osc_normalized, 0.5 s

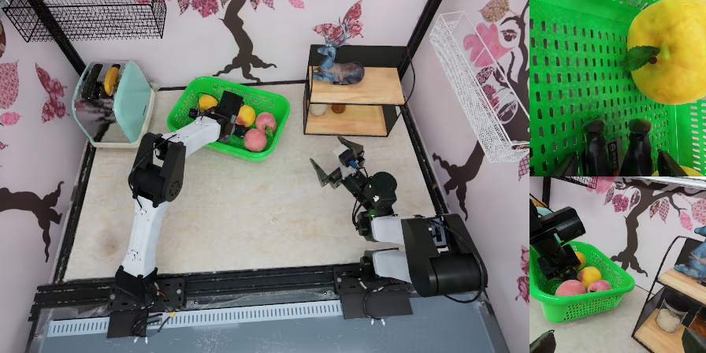R 308 -208 184, 85 53 5, 49 -82 28, 94. L 547 99 33, 65 15 -74, 73 -40 56, 57. Camera -140 -16 882, 48 -2 -88, -7 -100 -1

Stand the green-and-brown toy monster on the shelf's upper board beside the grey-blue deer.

[0.000, 0.000, 0.000, 0.000, 0.000, 0.000, -1.00, 0.007, -0.004, 0.009, 0.000, 0.000, 0.000, -0.14]
